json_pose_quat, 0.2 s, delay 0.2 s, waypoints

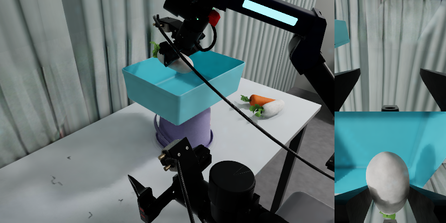R 478 -26 325, 53 0 -85, -1 100 0, 50. L 246 264 261, 100 5 -3, -5 100 -6, 96. Camera -70 522 648, 61 -58 -54, -69 -72 -1
{"right": {"position": [0.478, -0.026, 0.325], "rotation": [0.278, -0.004, 0.961, -0.001], "gripper": 0.050}, "left": {"position": [0.246, 0.264, 0.261], "rotation": [0.697, -0.040, 0.716, -0.005], "gripper": 0.096}}

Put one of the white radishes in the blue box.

{"right": {"position": [0.478, -0.026, 0.267], "rotation": [0.248, 0.005, 0.968, 0.032], "gripper": 0.031}, "left": {"position": [0.246, 0.264, 0.260], "rotation": [0.698, -0.041, 0.715, -0.006], "gripper": 0.097}}
